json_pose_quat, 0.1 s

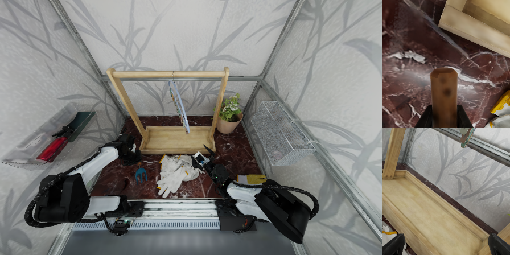R 268 -107 182, 86 51 -2, 46 -77 45, 92. L 257 285 75, 15 -8 -99, 37 -92 13, 23. Camera -48 -58 798, 63 -1 -77, -1 -100 0
{"right": {"position": [0.268, -0.107, 0.182], "rotation": [0.024, -0.626, -0.341, -0.701], "gripper": 0.092}, "left": {"position": [0.257, 0.285, 0.075], "rotation": [0.055, 0.977, 0.195, 0.066], "gripper": 0.023}}

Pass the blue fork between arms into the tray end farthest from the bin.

{"right": {"position": [0.256, -0.095, 0.196], "rotation": [0.010, -0.590, -0.364, -0.720]}, "left": {"position": [0.252, 0.247, 0.090], "rotation": [0.130, 0.977, 0.170, 0.002], "gripper": 0.000}}
